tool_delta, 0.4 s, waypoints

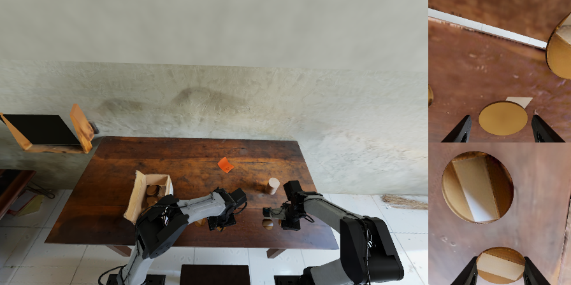R 341 852 286, 0 100 2, 19 -2 98, 48. L 52 853 276, 1 100 0, 97 -1 23, 66. Camera 867, 2 74 67, 100 -3 0

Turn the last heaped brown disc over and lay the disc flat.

R501505488494502500530 L500501499500500500476
